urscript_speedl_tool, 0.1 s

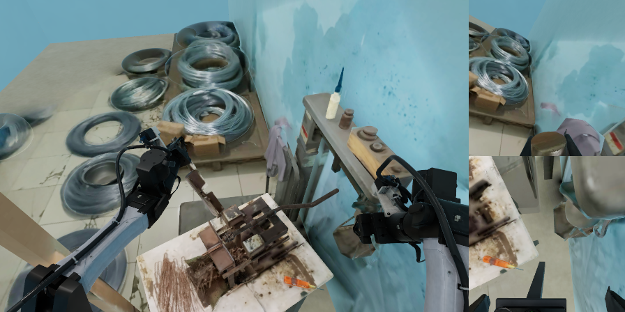R 330 567 303, -3 89 46, 100 1 5, 92. L -190 504 571, 9 2 100, 85 -52 -7, 21. Camera 865, -2 71 71, 100 3 0

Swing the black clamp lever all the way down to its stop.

speedl(in_tool([0.000, 0.000, 0.000, 0.00, 0.00, 0.00]), a=5) # right
rq_move(0) # right
speedl(in_tool([0.081, 0.143, -0.094, -0.22, 0.45, 0.60]), a=5) # left
rq_move(255) # left
